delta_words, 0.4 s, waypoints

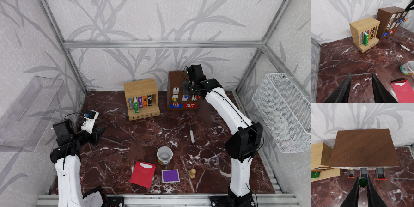R 188 633 640, -3 70 71, 100 4 0, 18. L -261 659 405, 37 50 78, 91 -1 -42, 44. Camera 889, 0 77 64, 100 0 0

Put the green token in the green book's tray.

R down 21 away 3 tipnear 3 tipright 1 close 18 L right 0 tipaway 0 open 1
